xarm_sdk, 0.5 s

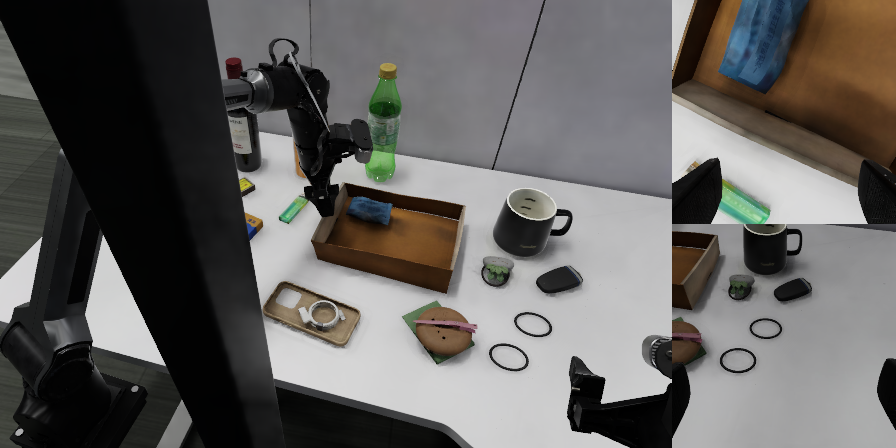R 118 -302 219, 86 7 -51, 11 -99 4, 99. L 430 111 88, 9 -12 -99, -93 -36 -4, 73. Camera -183 -91 653, 68 20 -70, 29 -96 0
right.set_servo_cartesian([118.5, -301.5, 218.9, 175.1, -59.3, 10.6])
right.set_gripper_position(850)
left.set_servo_cartesian([430.2, 111.1, 88.5, -177.5, -8.4, -69.4])
left.set_gripper_position(622)

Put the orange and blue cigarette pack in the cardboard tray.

right.set_servo_cartesian([118.5, -301.6, 219.0, 175.1, -59.3, 10.6])
left.set_servo_cartesian([399.4, 181.2, 88.3, -178.6, -9.1, -42.9])
left.set_gripper_position(624)
